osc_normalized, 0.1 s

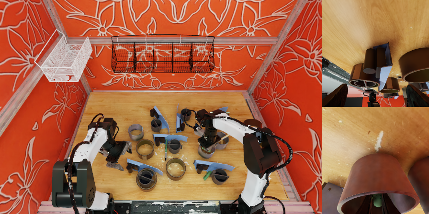R 287 -183 46, -13 -9 -99, 52 -86 1, 16. L 203 236 93, -13 -39 -91, 95 -31 0, 88. Camera -126 68 894, 64 0 -77, 0 -100 0

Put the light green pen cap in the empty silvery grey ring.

[0.000, 0.000, 0.000, 0.000, 0.000, 0.000, 0.39, 0.000, 0.000, 0.000, 0.000, 0.000, 0.000, -0.92]
